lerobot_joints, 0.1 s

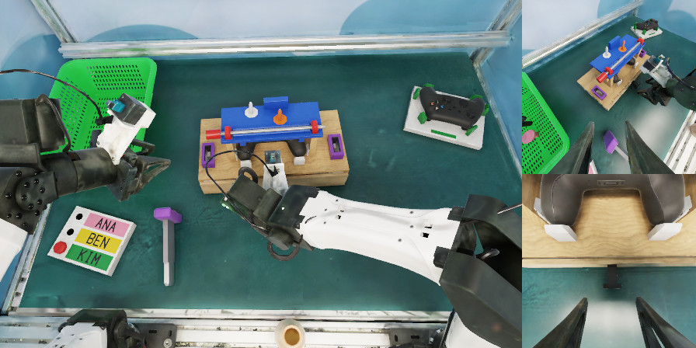R joints 60 108 70 -31 28 51, 276 10 61, 57 4 -82, 7 -100 0, 62. L joints -1 62 59 -47 32 31, 282 213 242, 56 -54 -63, -70 -72 0, 39. Camera 2 6 708, 47 5 -88, 2 -100 -5
{"right_j1.pos": 59.7, "right_j2.pos": 107.8, "right_j3.pos": 69.8, "right_j4.pos": -30.8, "right_j5.pos": 28.0, "right_j6.pos": 50.5, "right_grip.pos": 69, "left_j1.pos": -0.8, "left_j2.pos": 61.6, "left_j3.pos": 59.4, "left_j4.pos": -46.6, "left_j5.pos": 32.3, "left_j6.pos": 31.4, "left_grip.pos": 43}

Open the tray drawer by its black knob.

{"right_j1.pos": 58.2, "right_j2.pos": 109.6, "right_j3.pos": 68.9, "right_j4.pos": -26.9, "right_j5.pos": 27.3, "right_j6.pos": 49.3, "right_grip.pos": 69, "left_j1.pos": -0.8, "left_j2.pos": 61.8, "left_j3.pos": 59.2, "left_j4.pos": -46.8, "left_j5.pos": 32.0, "left_j6.pos": 31.5, "left_grip.pos": 44}
